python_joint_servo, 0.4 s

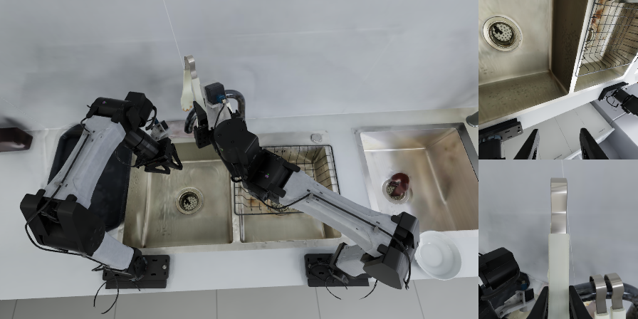R joints 56 94 85 0 26 12, 347 75 388, 86 50 -13, 48 -86 -16, 22. L joints -10 100 90 -90 29 -11, 264 180 193, -22 -45 -87, 11 -89 44, 42. Camera 10 -13 885, 37 0 -93, -1 -100 -1
right.servo_j([0.981, 1.639, 1.491, 0.000, 0.451, 0.215])
right.gripper.move(0.022)
left.servo_j([-0.183, 1.745, 1.579, -1.562, 0.503, -0.200])
left.gripper.move(0.042)

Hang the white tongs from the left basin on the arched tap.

right.servo_j([0.984, 1.631, 1.349, 0.054, 0.424, 0.244])
right.gripper.move(0.000)
left.servo_j([-0.183, 1.745, 1.573, -1.563, 0.492, -0.205])
